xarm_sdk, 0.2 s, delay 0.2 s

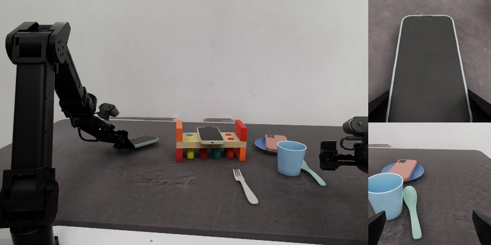R 235 -309 119, 97 -4 -22, -4 -100 3, 88. L 467 293 29, 57 -52 -63, -65 -76 4, 74. Camera -355 3 346, 96 10 -27, 10 -99 0
right.set_servo_cartesian([234.9, -308.8, 118.6, 172.7, -77.0, 5.0])
right.set_gripper_position(850)
left.set_servo_cartesian([466.9, 293.0, 29.2, 176.8, -50.6, -37.8])
left.set_gripper_position(721)

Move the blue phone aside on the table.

left.set_servo_cartesian([451.5, 321.4, 35.2, 178.8, -51.8, -27.6])
left.set_gripper_position(327)
